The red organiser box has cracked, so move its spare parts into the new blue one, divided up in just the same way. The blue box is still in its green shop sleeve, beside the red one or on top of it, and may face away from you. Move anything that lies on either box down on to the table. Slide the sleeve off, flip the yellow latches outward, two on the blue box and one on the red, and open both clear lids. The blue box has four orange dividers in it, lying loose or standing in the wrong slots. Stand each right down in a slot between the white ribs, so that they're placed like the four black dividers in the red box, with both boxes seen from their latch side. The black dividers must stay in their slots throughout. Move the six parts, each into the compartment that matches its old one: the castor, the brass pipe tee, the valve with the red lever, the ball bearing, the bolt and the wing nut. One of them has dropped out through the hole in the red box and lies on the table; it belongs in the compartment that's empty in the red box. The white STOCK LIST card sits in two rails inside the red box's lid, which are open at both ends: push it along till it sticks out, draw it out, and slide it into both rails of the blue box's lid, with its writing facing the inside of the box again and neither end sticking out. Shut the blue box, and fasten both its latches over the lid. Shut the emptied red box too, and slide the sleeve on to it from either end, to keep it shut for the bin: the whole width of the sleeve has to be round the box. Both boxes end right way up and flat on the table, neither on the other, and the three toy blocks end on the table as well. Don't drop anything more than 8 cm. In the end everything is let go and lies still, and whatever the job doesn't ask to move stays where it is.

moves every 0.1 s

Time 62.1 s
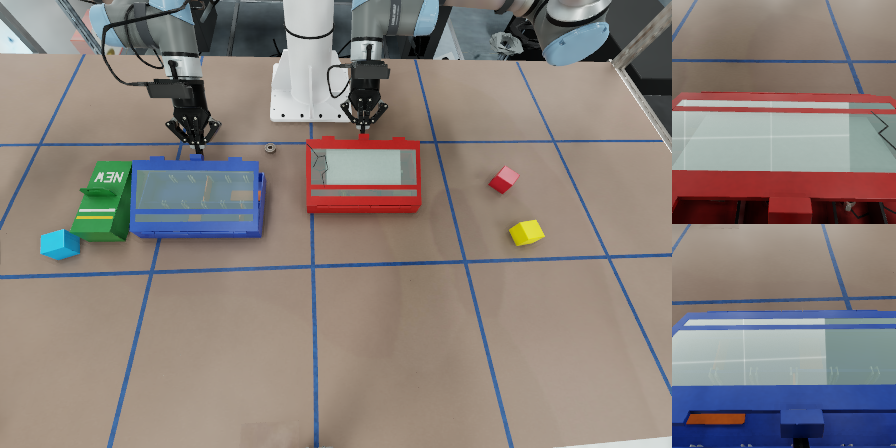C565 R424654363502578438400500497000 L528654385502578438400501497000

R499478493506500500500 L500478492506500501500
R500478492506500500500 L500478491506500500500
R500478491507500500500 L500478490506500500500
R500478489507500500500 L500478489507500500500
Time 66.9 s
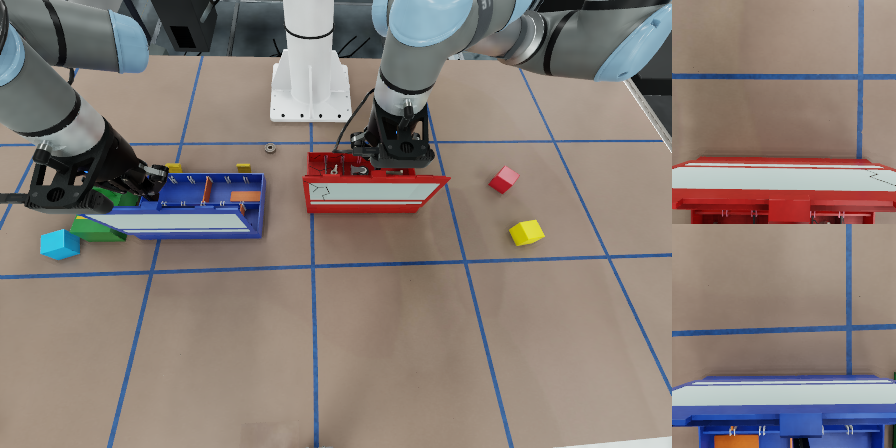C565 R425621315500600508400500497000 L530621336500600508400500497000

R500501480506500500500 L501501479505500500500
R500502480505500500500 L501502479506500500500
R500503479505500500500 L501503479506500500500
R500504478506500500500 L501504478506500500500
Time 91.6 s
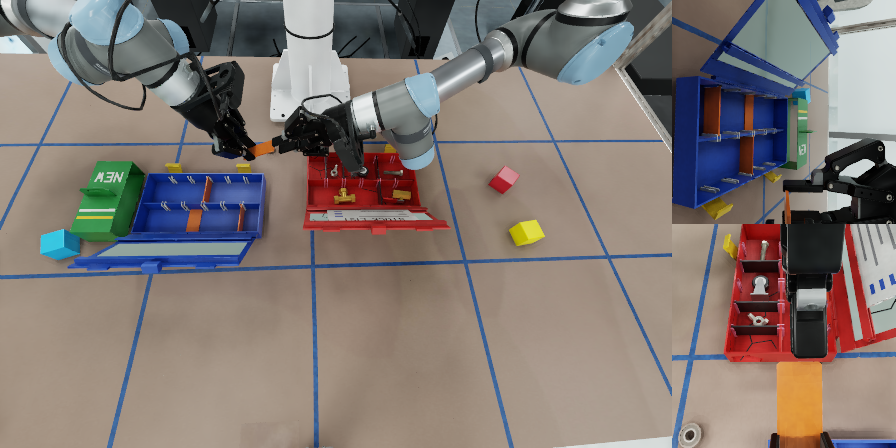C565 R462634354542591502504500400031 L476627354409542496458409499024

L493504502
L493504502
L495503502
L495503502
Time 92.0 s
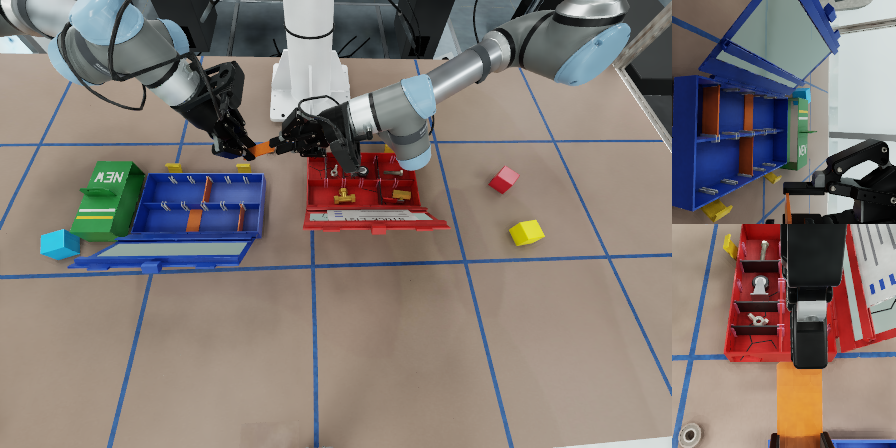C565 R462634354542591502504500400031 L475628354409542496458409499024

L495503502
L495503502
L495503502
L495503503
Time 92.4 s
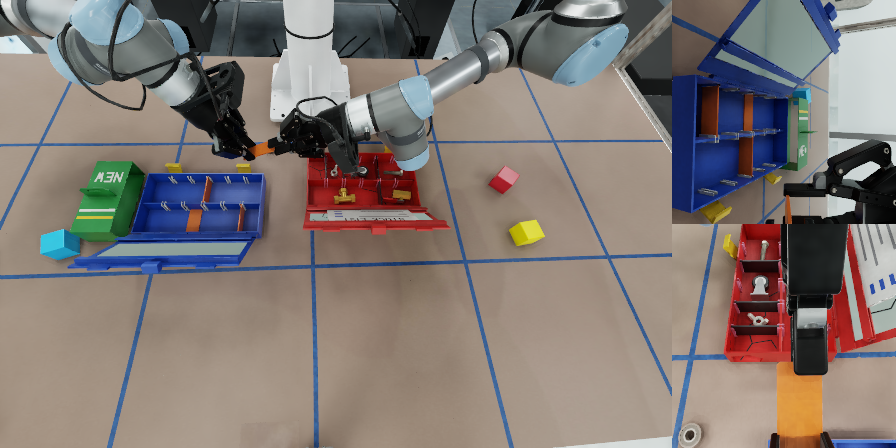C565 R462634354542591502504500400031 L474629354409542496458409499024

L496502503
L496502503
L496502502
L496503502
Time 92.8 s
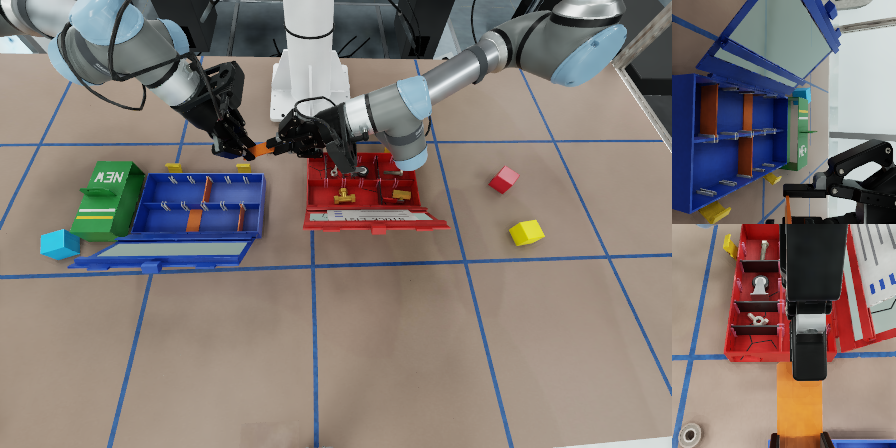C565 R462634354542591502504500400031 L473629354409542496458409499024

L496503502
L496503502
L496502502
L497502502
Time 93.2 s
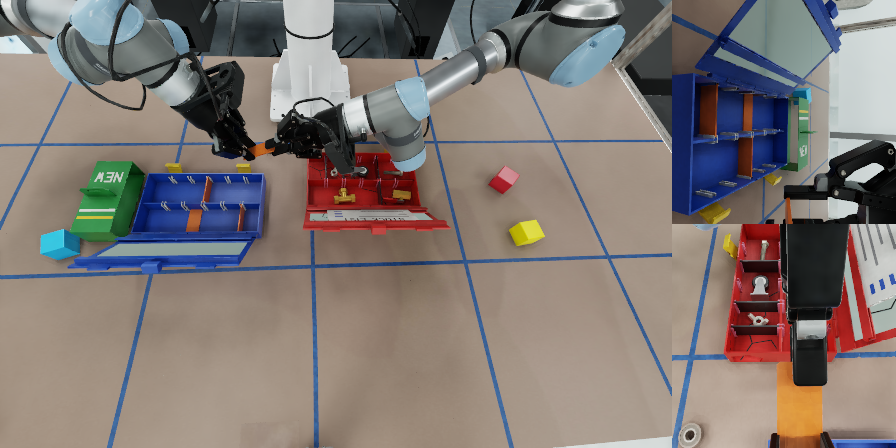C565 R462634354542591502504500400031 L472629354409542496458409499024

L498501502
L499501502500500499476
L500501503500500499476
L500501502500500499476
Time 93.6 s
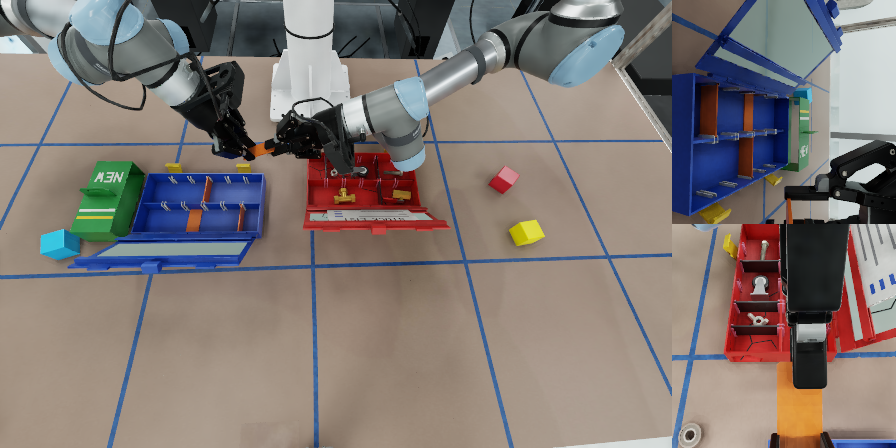C565 R462634354542591502504500400031 L472629354410543496458409499020

L500500502
L501500501500500500485
hold
hold
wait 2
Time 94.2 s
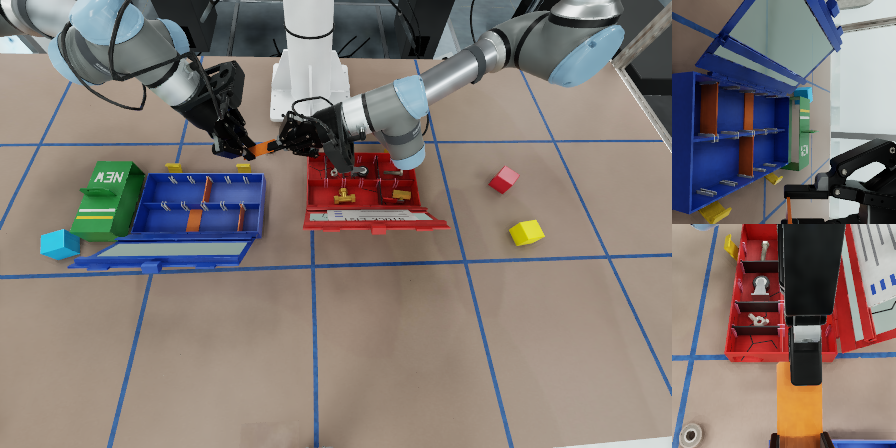C565 R462634354542591502504500400031 L472629354410543496457410499003

R499499500500500500515
R499499500500500500515
R497496500500500500515
R496493499500500500515
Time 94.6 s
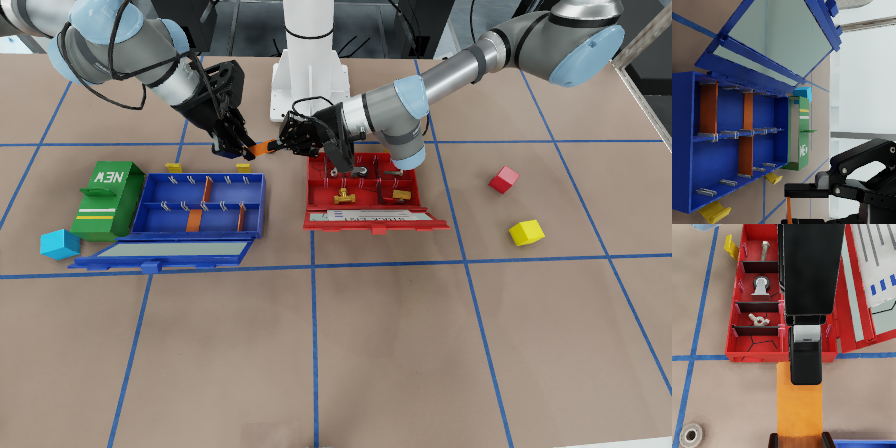C565 R462634354542591502504500400040 L472629355410543496457410499003

R496493499500500500512
R496491499
R496491499
R496491499
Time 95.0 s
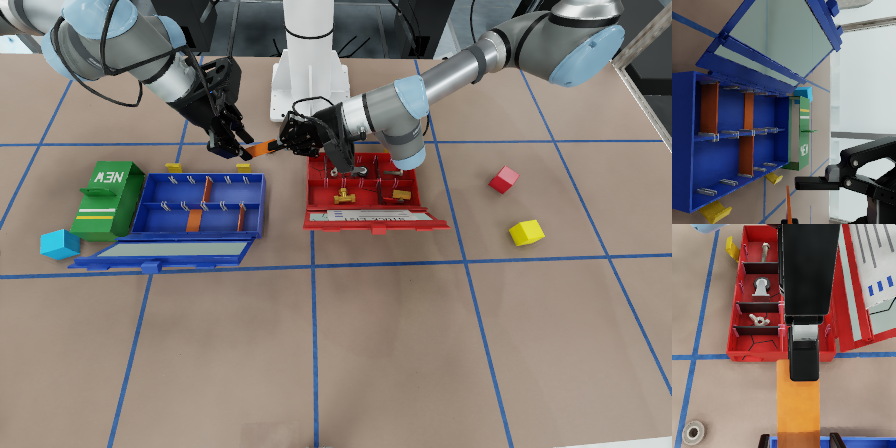C565 R461632354542591502504500400046 L472629355410543496457410499003

R498491499500500500475
R500492500500500500475
R502493500500500500475
R504493500
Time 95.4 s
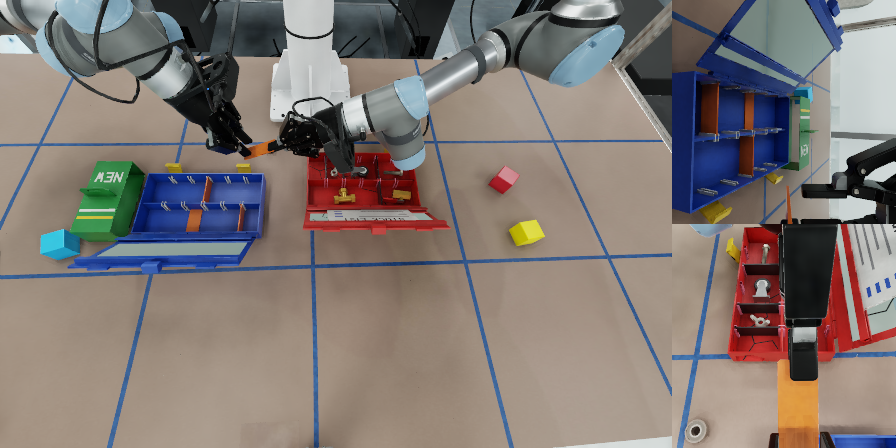C565 R460630354542591502504500400026 L472630355410543496457410499003

R505494500500500500488
R505494500
R504495499
R504495499
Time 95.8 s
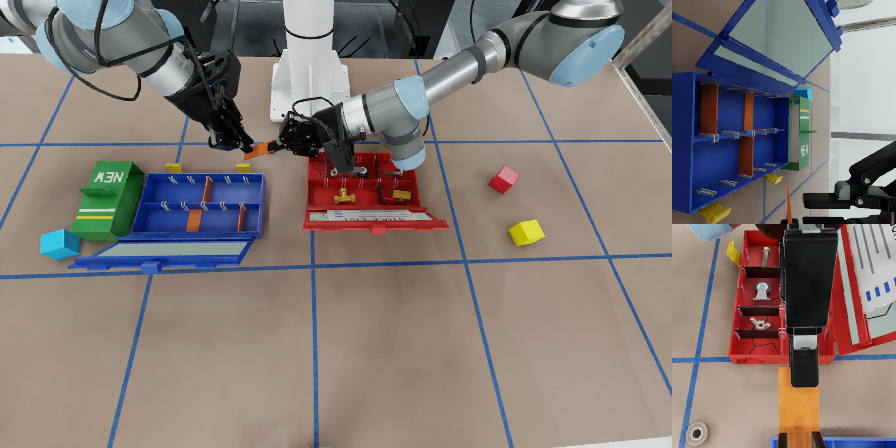C565 R461629354542591502504500400021 L472629354410543496457410499003

R504495499
R504495499
R504495500
R504495500
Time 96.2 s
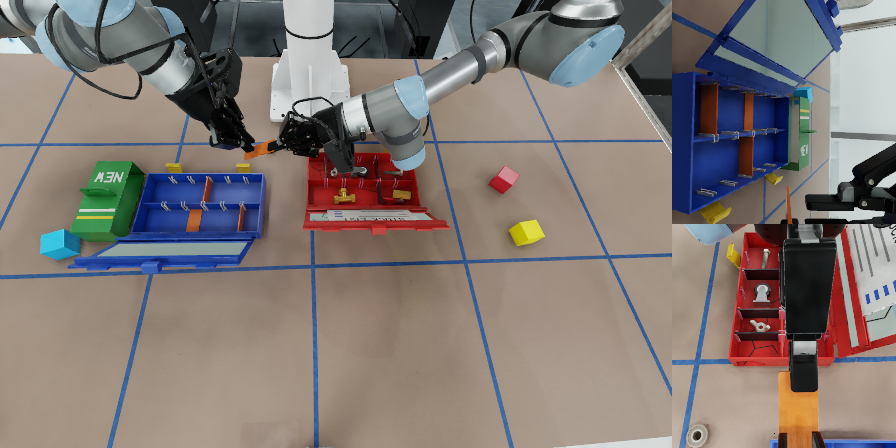C565 R462628354542591502504500400021 L472629354410543496457410499003

R504496500
R503496500
R503496500
R503496500
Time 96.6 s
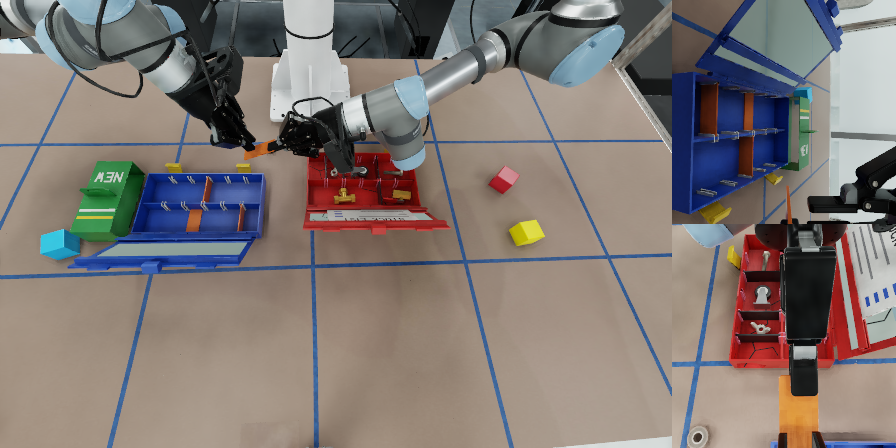C565 R463627354542591502504500400021 L472629354410543496457410499003

R504496500
R503496499
R503497499 L500500501484508499498
R502498499 L500500501468516499498
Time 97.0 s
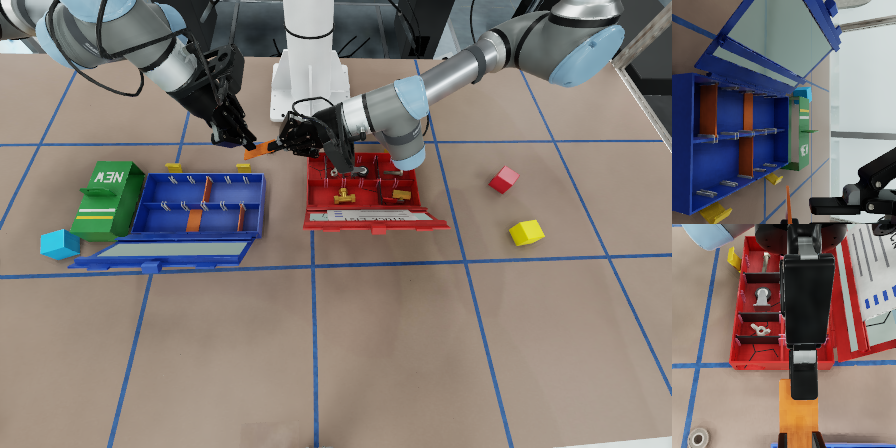C565 R463627354542591502504500400021 L472629354410543496457410503003

R501498499 L500500501452523498498
L500500500442528497498
L500501500437530497498
L500501500434531497498
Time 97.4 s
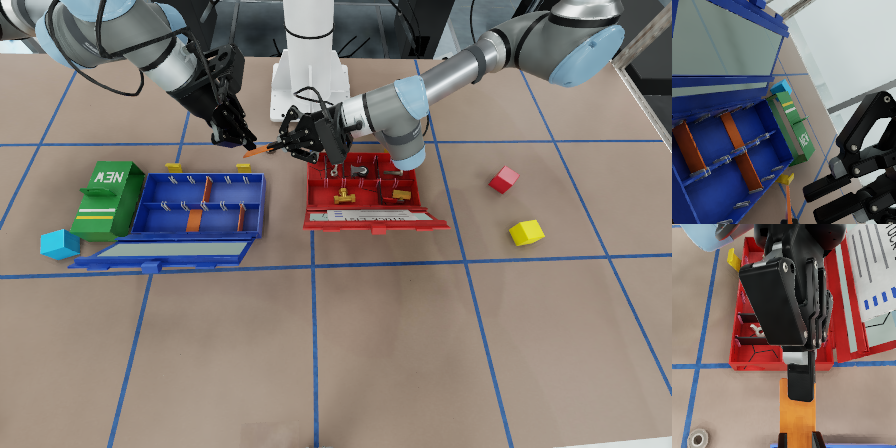C565 R464626354542591502504500400021 L472629354410543496461422549003

L500501500433531497498
L500501500433532497498
L500501500432532497498
L500502500432532497498
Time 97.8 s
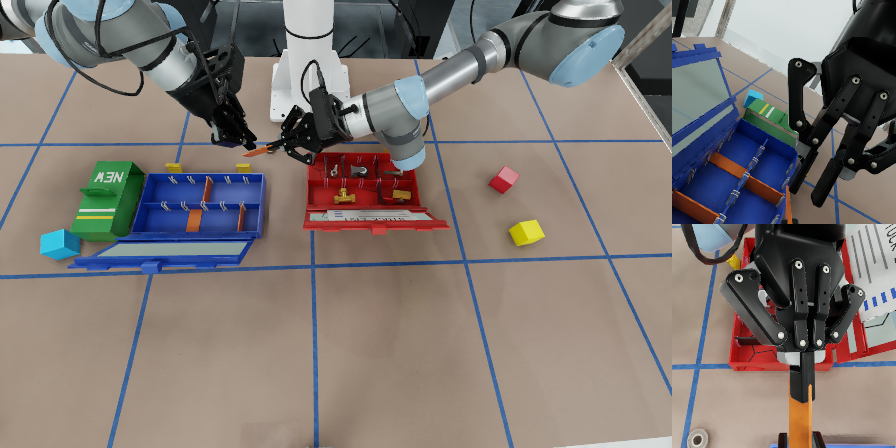C565 R464626354542591502504500400021 L472629354410543496479464591003

L500502500449524498498
L500502501465516498498
L500501501480509499498
L500501501490505499498
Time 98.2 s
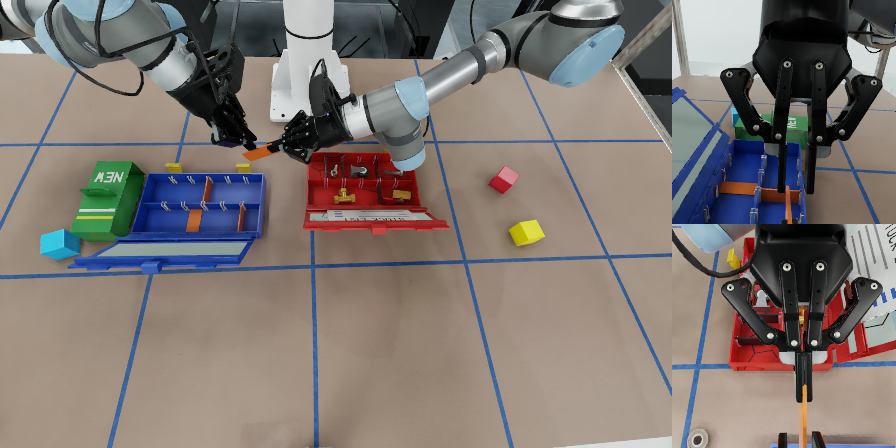C565 R464626354542591502504500400021 L472629354410543496494498600003

L500501501496502500498
hold
hold
hold
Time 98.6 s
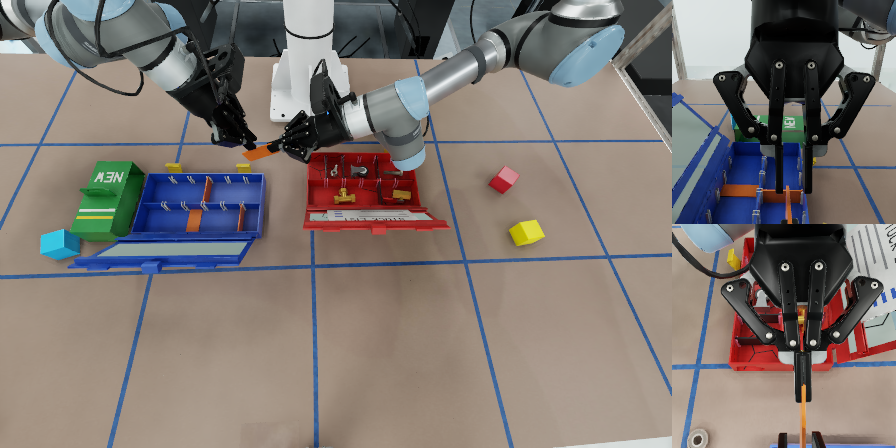C565 R464626354542591502504500400021 L472629354410542496496501600003

hold
hold
hold
R502504500
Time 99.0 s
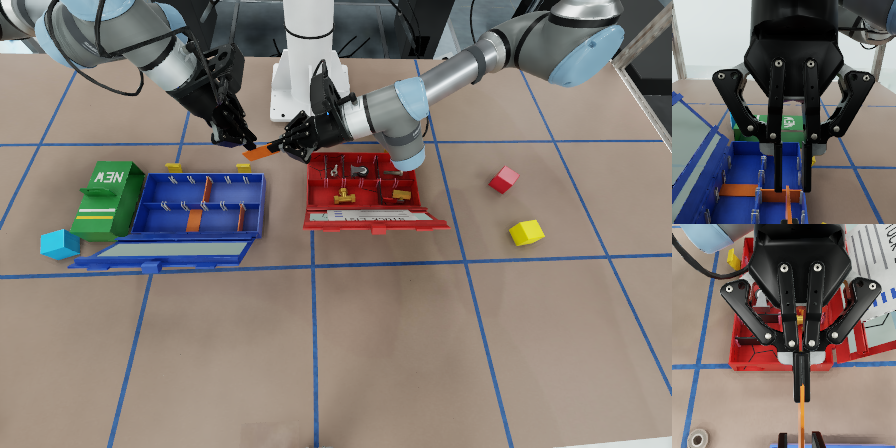C565 R464626354542591502504500400021 L472629355410542496496500600003

R503507500
R504509499
R505511499
R505510498499499500500
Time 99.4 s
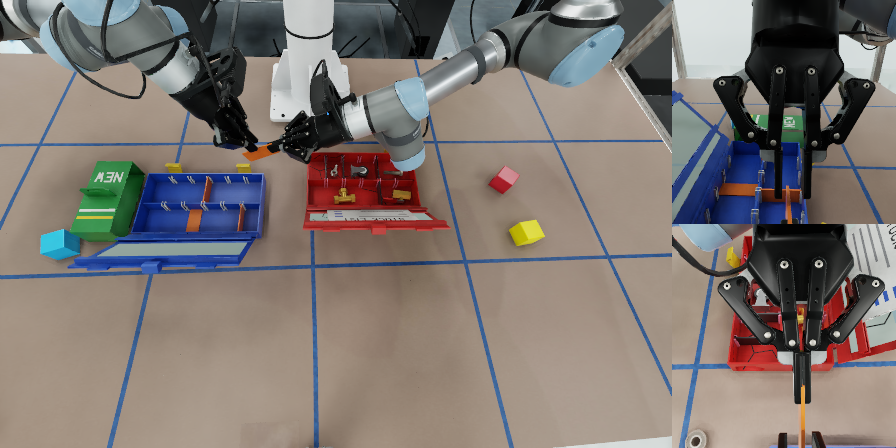C565 R464628354542591502504500400021 L472629355410542496496500600003

R505510499
R505509499
R505508499
R504508499
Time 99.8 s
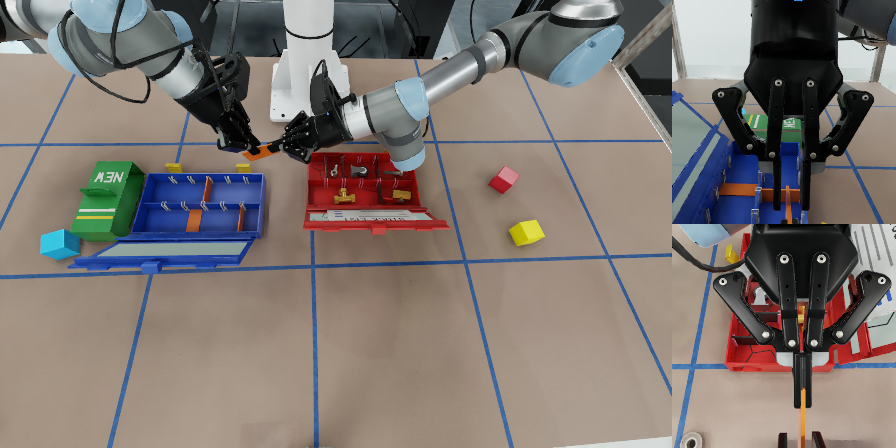C565 R465630354542591501505499400021 L472629355410542496496500600003

R504507499
R503506499
R503506499
R503505499
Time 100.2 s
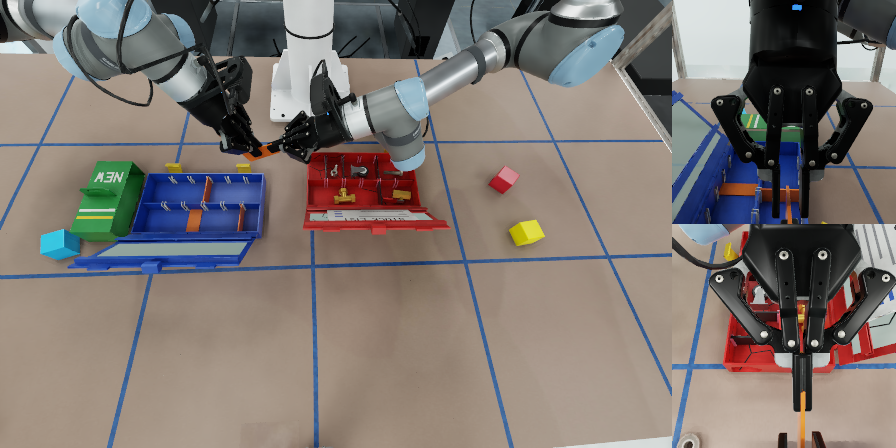C565 R466632354542591501505499400021 L472630355410542496496500600003

R503504499
R503504499
R503504499
R502504500
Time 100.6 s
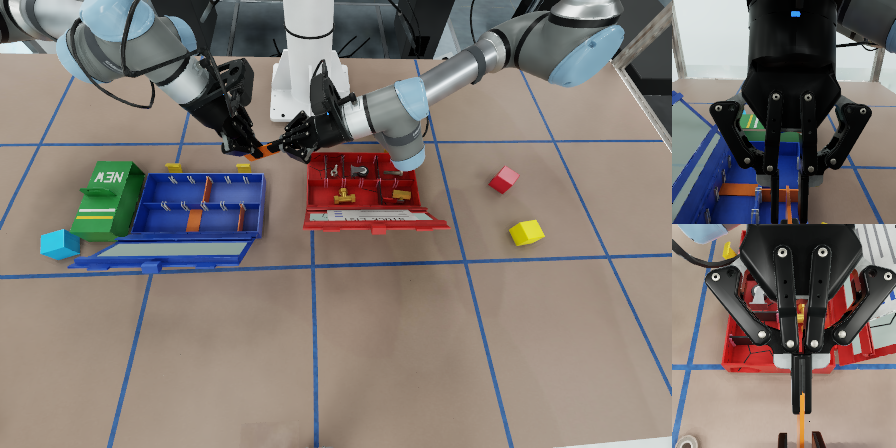C565 R466633353542591501505499400021 L472629355410542496496500600003

R502504500
R502504500
R502504500
R502504500
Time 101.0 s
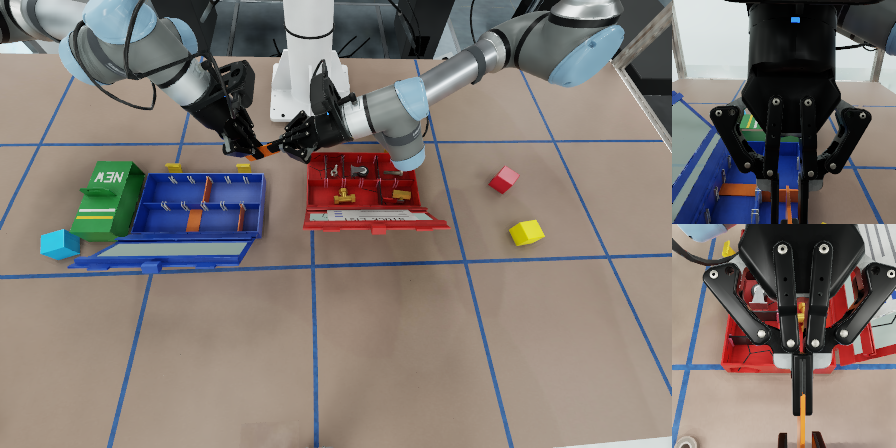C565 R467633354542591501505499400021 L472629355410542496496500600003

R503504500
R502503500
R502502500
R502502499
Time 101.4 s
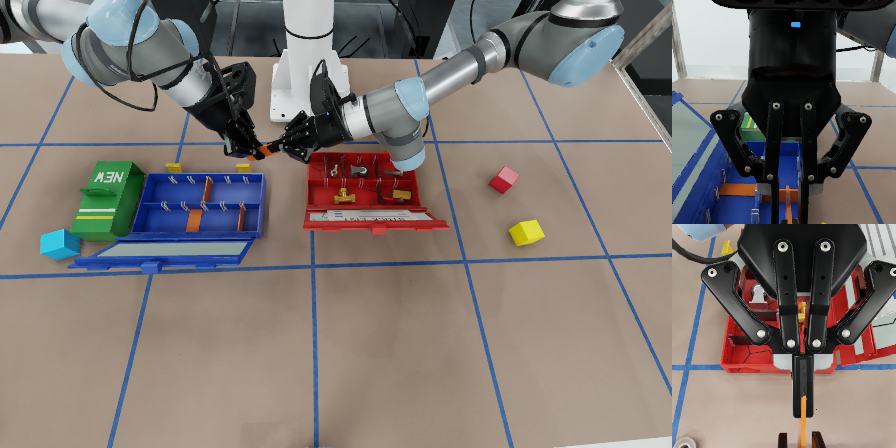C565 R467634354542591501505499400021 L472629355410542496496500600003

R501501499500500500480
R501500499500500500480
R500500500500500500480
hold
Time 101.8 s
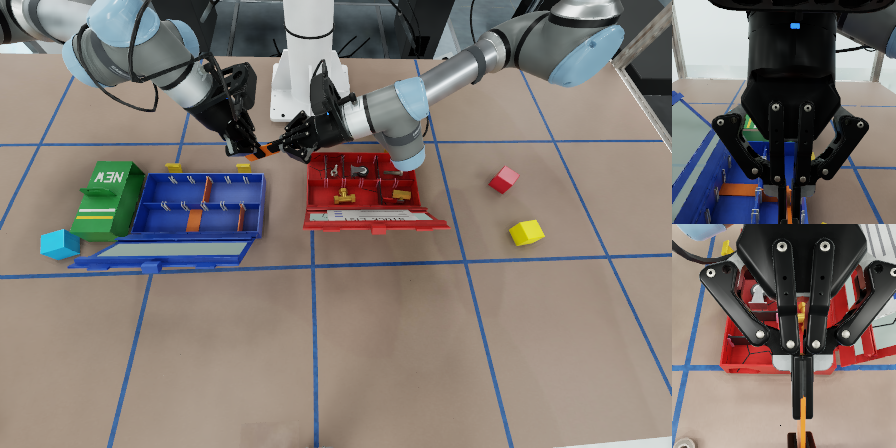C565 R467634353542591501505499400006 L472629355410542496496500600003

R500499500500500500493
hold
hold
hold
L500500500500500500522
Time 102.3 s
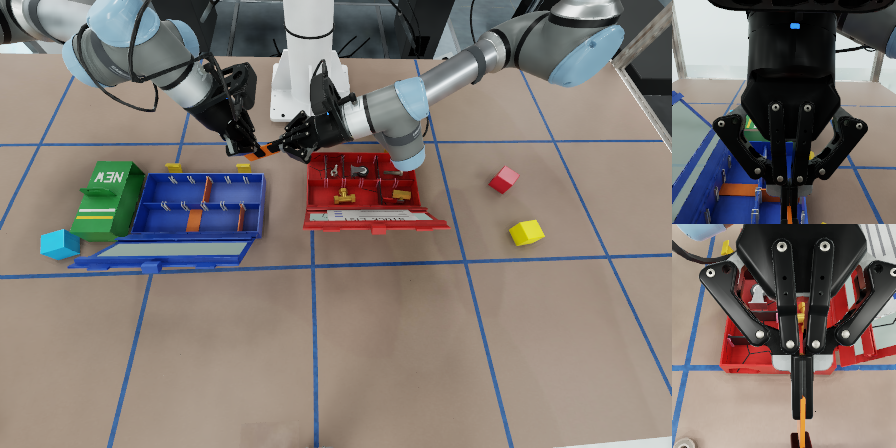C565 R467634353542591501505499400003 L472629355410542496496500600003

L500500500500500500522
L503498500500500500522
L506497500500500500522
L508496500500500500514
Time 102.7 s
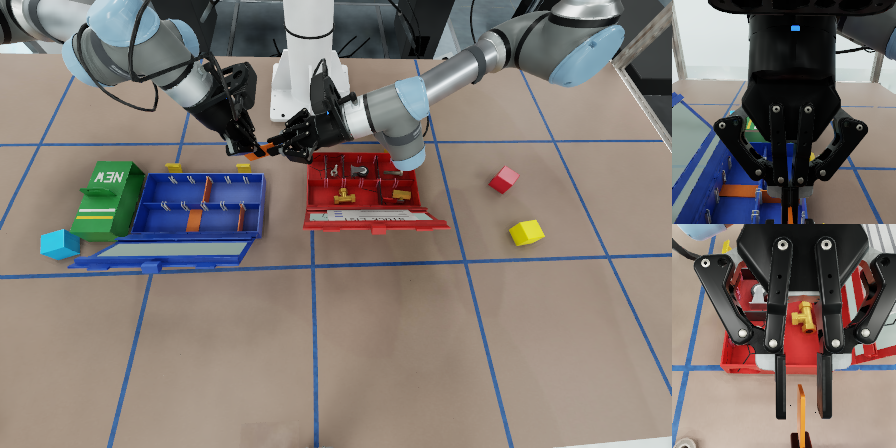C565 R467634354542591502505499400003 L472629354409542496496500600025

L510496501
L511497501
L510497501
L510497501
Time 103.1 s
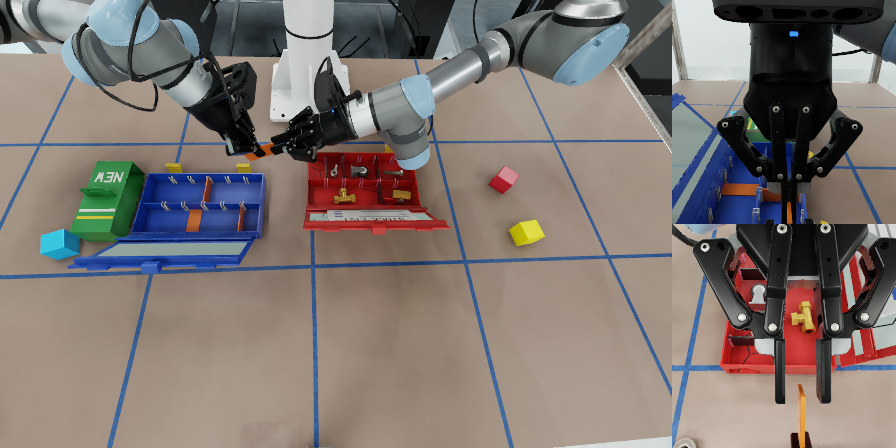C565 R467634353542591501505499400003 L475628355409542496496500600025

L509498500
L508498500
L507498500
L507498501
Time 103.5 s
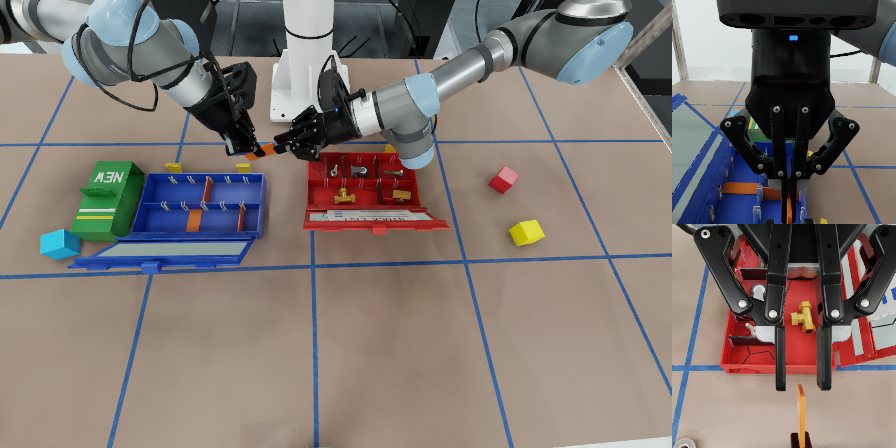C565 R467634353542591501505499400003 L476627355409542496496500600025

L506499501
L506499501
L505499500
L505499500
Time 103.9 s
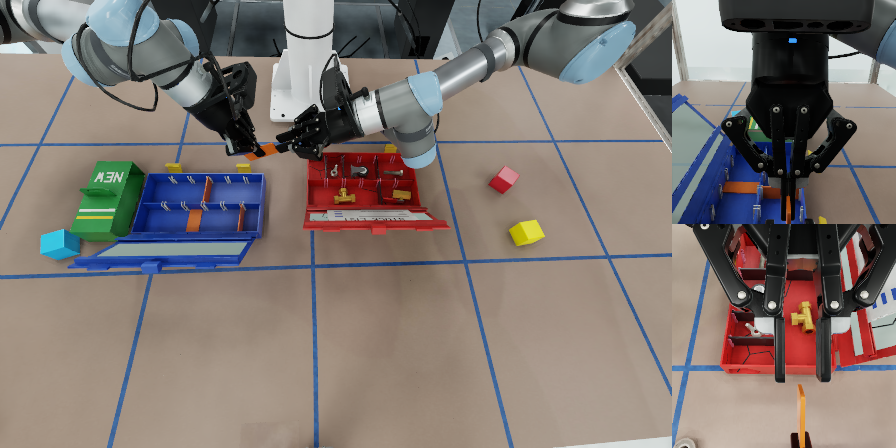C565 R467634353542591501505499400003 L477626355409542496496500600025

L505499500
L505499500
L505499501
L505500501
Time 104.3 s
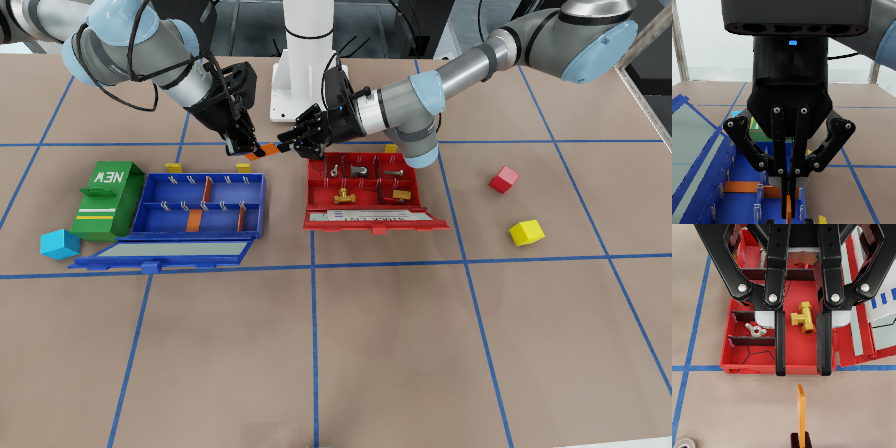C565 R467634353542591501505499400003 L478626355409542496496500600025

L505500501
L505500500
L505499500
L504500500517492500500
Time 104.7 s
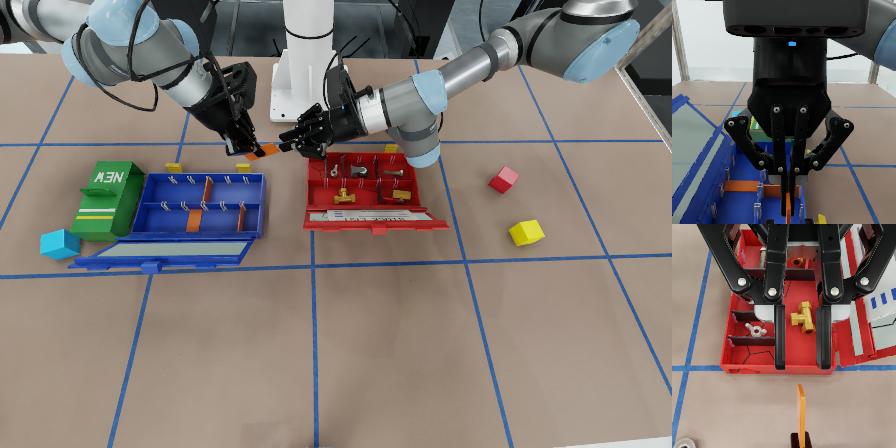C565 R467634353542591501505499400003 L479625355409542496495500600025

L503500500533485501500
L502501500548478502500
L501501500558473502500
L501501500563471503500
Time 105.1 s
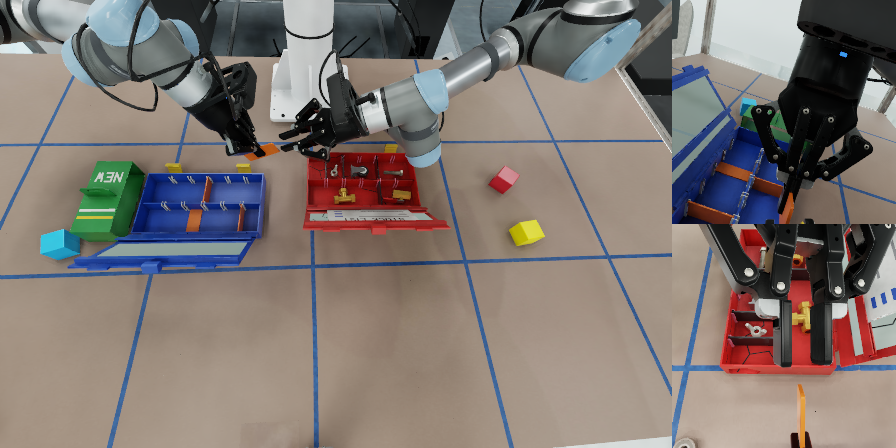C565 R467634353542591501505499400003 L480625355409542496480467592025

L501501501566469503500
L501501501567469503500
L501501501568468503500
L501501500568468503500
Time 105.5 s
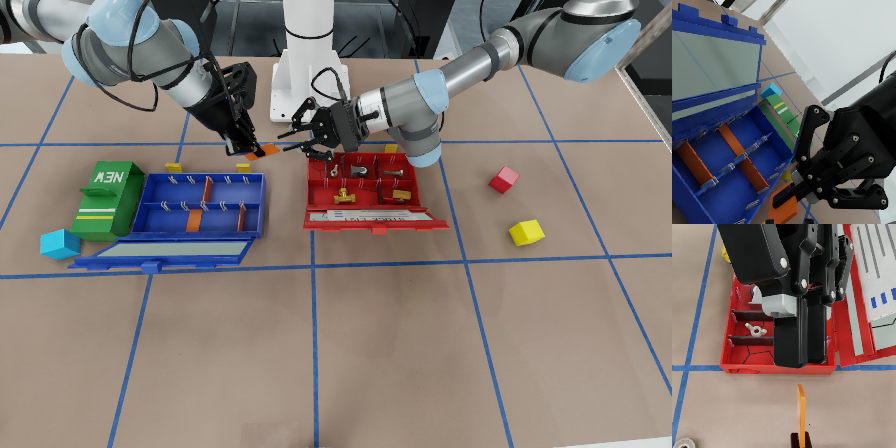C565 R467634353542591501505499400003 L480625355409542496463424553025

L501501500568468502500
L501501500552476502500
L501501500536484501500
L501501500520491501500
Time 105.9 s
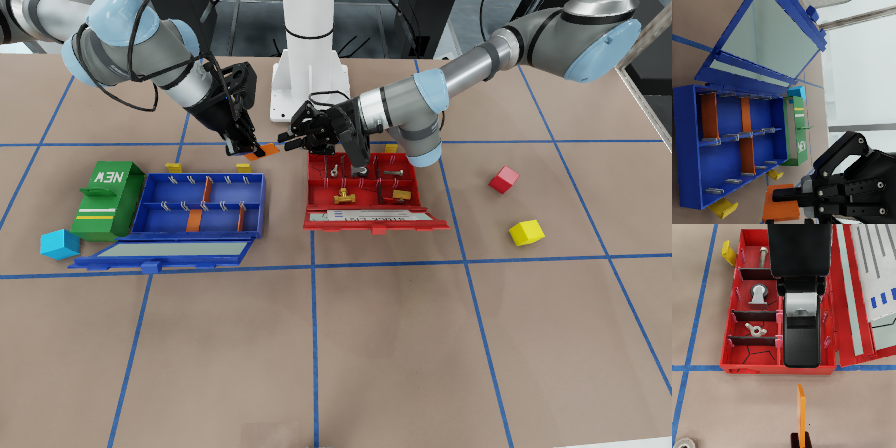C565 R467634353542591501505499400003 L480625355409542496458410505025

L501501500510496500500
L500501500505498500500
hold
hold
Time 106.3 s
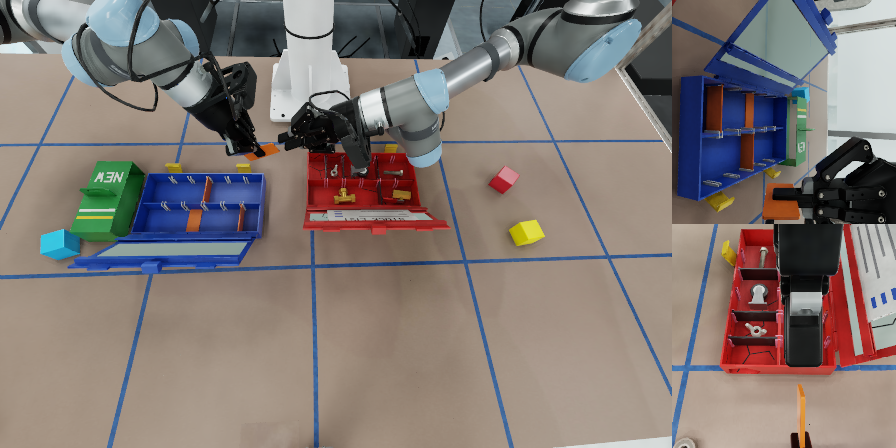C565 R467634353542591501505499400003 L480625355409542496458409498025

hold
hold
hold
R499501500500499500497
R498503498499497500497
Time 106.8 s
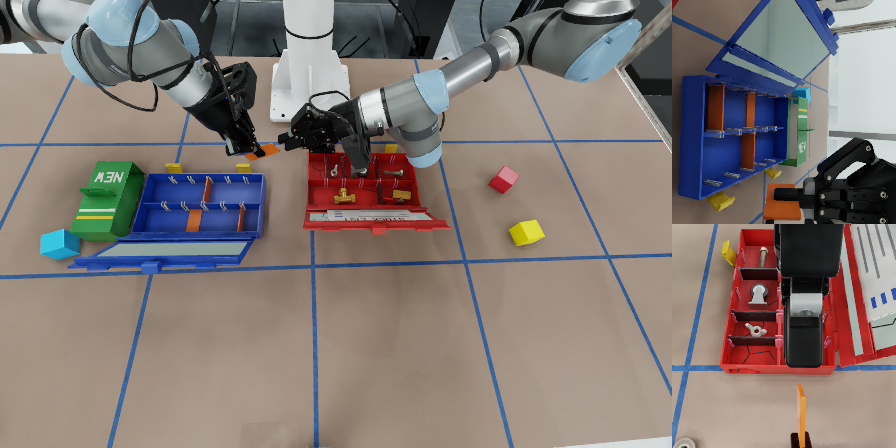C565 R467634353542591501505499400003 L480626355409542496458409498025

R497505496497495501497
R495508493495491502497
R493511490494488504497
R490514487492484505497
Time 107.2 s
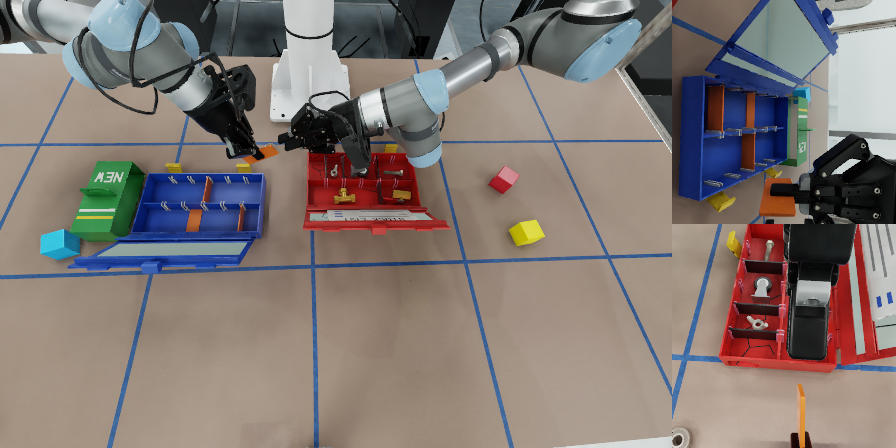C565 R466636352541591501512496401003 L480626355409542496458409498025

R488516484491481506497
R486518482489477507497
R484520480488474508497
R482522479488472509497
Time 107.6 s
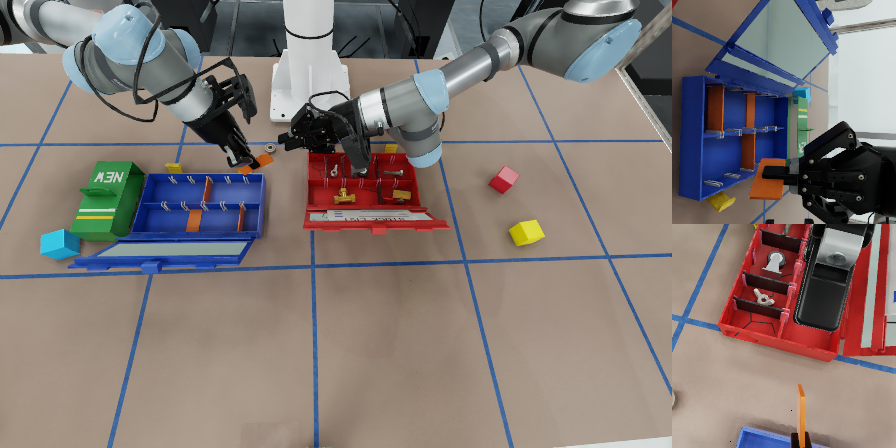C565 R463640349535594500530489405003 L480626355409542496458409498025

R480524478488469509497
R478525477488467510497
R477526476488465510497
R475526476489464511497
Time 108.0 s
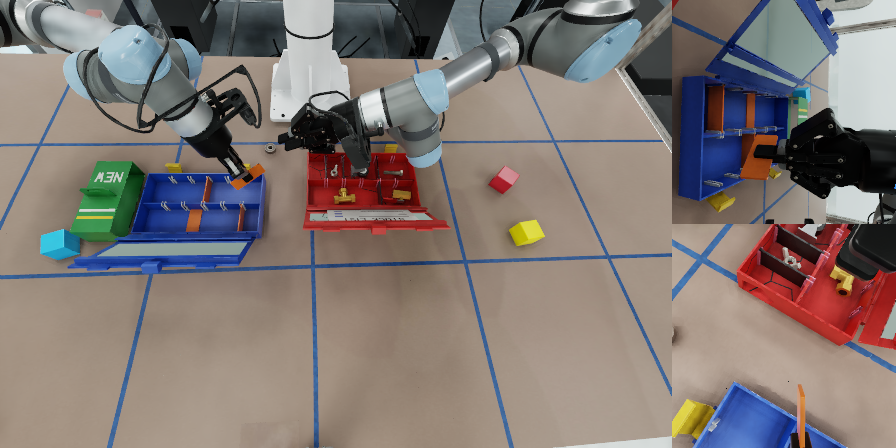C565 R458646343528596499555484418003 L480626355409542496458409498025

R474525476490463511497
R473525476491462512497
R473524477492462512497
R473523478493462511497
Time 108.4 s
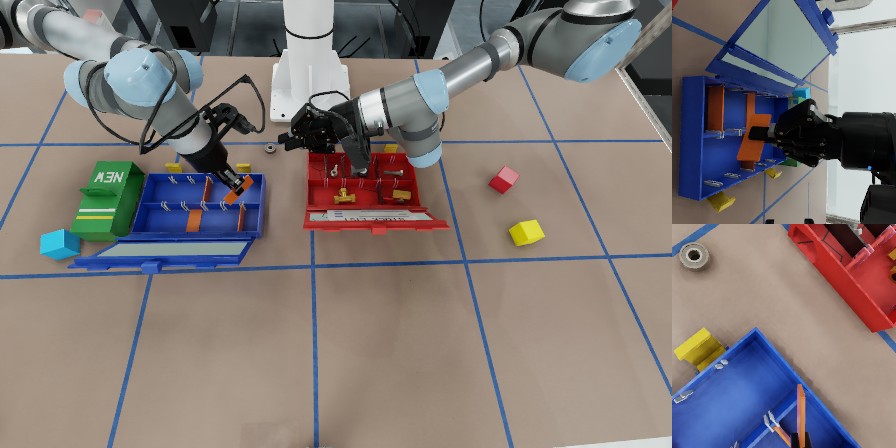C565 R451653338518598499579485441003 L480626355409542496458409498025

R473522479494463511497
R473520480495464510497
R474519481496466510497
R475517483498468509497
